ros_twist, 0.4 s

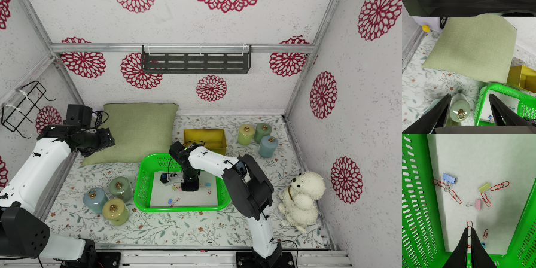R 269 -30 54, -2 9 -100, 100 4 -1, 6. L 362 292 234, 55 -2 -84, 33 -91 24, 70. Camera -143 -77 861, 67 0 -75, 0 -100 1

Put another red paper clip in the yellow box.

right_twist: {linear: {x: 0.167, y: -0.040, z: 0.156}, angular: {x: 0.12, y: -0.23, z: -0.24}}
right_gripper: {position: 0.000}
left_twist: {linear: {x: 0.000, y: 0.000, z: 0.000}, angular: {x: 0.00, y: 0.00, z: 0.00}}
left_gripper: {position: 0.070}
